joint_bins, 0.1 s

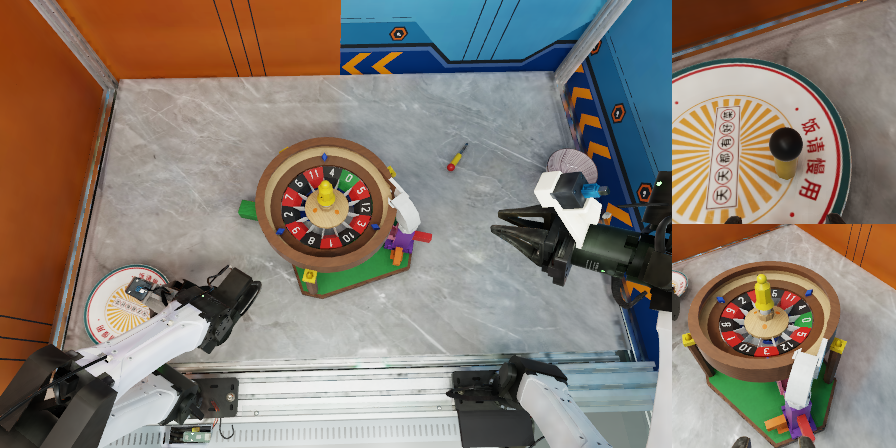R joints -15 60 75 -75 -59 -54, 221 -215 336, 48 76 -45, 84 -54 -2, 20. L joints -33 78 23 -44 -60 -101, 185 361 59, 39 78 -49, 89 -46 -1, 37. Camera 33 21 837, 36 -1 -93, -3 -100 0

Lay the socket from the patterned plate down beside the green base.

128 128 128 128 128 128 56 137 125 122 147 128 146 98
